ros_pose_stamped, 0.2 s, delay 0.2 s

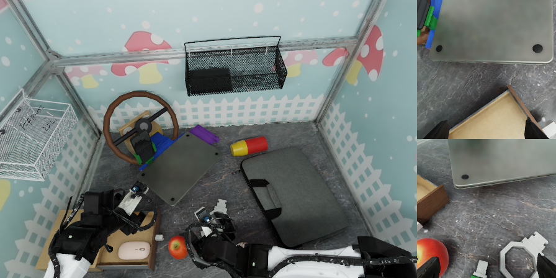R 194 27 142, 74 46 -49, 55 -83 6, 86. L 252 247 170, 62 -22 -75, -57 -78 -24, 69. Camera -50 1 861, 64 0 -77, -4 -100 -3
right_pose: {position: {x: 0.1940, y: 0.0271, z: 0.1423}, orientation: {x: -0.823, y: -0.265, z: -0.488, w: 0.121}}
right_gripper: {position: 0.0855}
left_pose: {position: {x: 0.2522, y: 0.2473, z: 0.1702}, orientation: {x: -0.877, y: 0.328, z: -0.351, w: 0.005}}
left_gripper: {position: 0.0686}

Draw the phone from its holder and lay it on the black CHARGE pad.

right_pose: {position: {x: 0.2040, y: 0.0437, z: 0.1678}, orientation: {x: -0.805, y: -0.219, z: -0.533, w: 0.144}}
right_gripper: {position: 0.0860}
left_pose: {position: {x: 0.3238, y: 0.2376, z: 0.2246}, orientation: {x: -0.879, y: 0.029, z: -0.462, w: 0.115}}
left_gripper: {position: 0.0692}
